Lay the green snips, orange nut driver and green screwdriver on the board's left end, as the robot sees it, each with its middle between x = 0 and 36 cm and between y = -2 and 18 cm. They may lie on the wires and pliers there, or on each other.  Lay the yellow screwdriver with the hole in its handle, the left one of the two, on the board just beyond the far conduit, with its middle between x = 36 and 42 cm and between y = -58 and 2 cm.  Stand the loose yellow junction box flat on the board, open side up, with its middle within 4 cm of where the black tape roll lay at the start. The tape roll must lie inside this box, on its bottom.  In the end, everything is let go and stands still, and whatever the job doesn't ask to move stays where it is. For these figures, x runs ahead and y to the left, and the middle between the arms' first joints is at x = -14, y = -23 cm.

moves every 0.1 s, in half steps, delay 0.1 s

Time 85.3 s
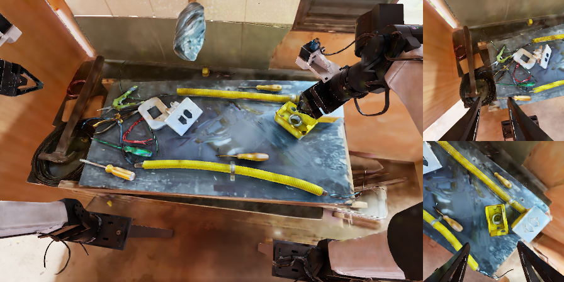C566 R559621329480593530583500556079 L395596330517589542595497469045

hold
hold
hold
hold
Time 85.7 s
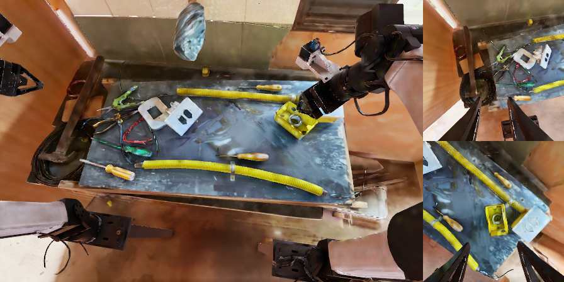C566 R559621329480593530583500556079 L395596330517589542595497469045

hold
hold
hold
hold
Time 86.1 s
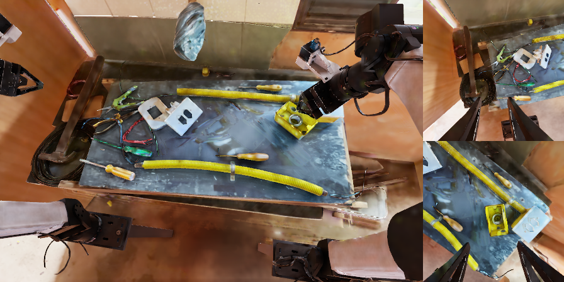C566 R559621329480593530583500556079 L395596330517589542595497469045

done
